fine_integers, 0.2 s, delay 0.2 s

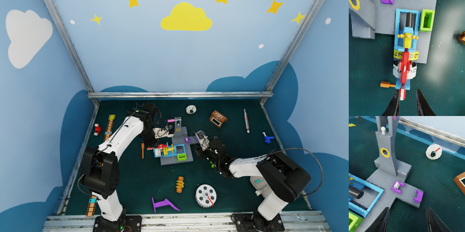R 365 -75 84, 81 38 -45, 49 -86 15, 55. L 330 152 141, 8 -22 -97, -97 -23 -3, 23. Camera -112 78 906, 63 -3 -78, -2 -100 2
36509,-7546,8388,-24420,-7718,-15569,5462,32972,15178,14097,23480,-18694,3016,2323

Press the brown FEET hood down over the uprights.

40911,-11836,9768,-24271,-9034,-14577,5546,32455,15656,15428,23390,-17721,5379,2318
